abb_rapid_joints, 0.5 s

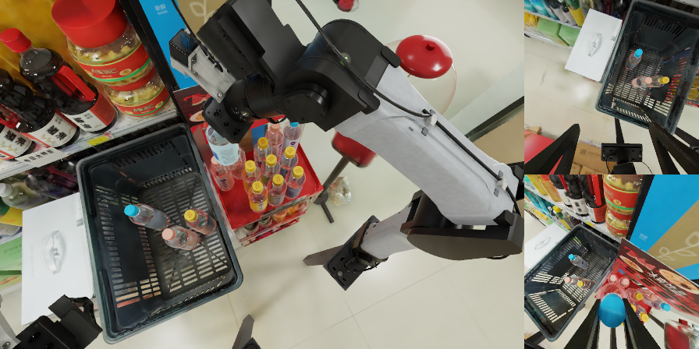R joints 18 93 114 -68 0 0, 384 -101 480, 65 22 -73, 31 -95 0, 28. L joints 13 78 97 -83 5 11, 276 280 424, 44 2 -90, 3 -100 0, 92. Camera 140 3 830, 28 -24 -93, -66 -75 0
T_ROB_R: MoveAbsJ [18.4,93.1,114.4,-68.4,0.2,0.3], vmax, fine, tool0;
T_ROB_R: g_MoveTo 28.3;
T_ROB_L: MoveAbsJ [13.5,77.6,96.7,-83.4,5.1,10.6], vmax, fine, tool0;
T_ROB_L: g_MoveTo 92.2;

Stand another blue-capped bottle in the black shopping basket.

T_ROB_R: MoveAbsJ [26.8,101.9,129.9,-69.4,0.8,0.8], vmax, fine, tool0;
T_ROB_R: g_MoveTo 12.5;
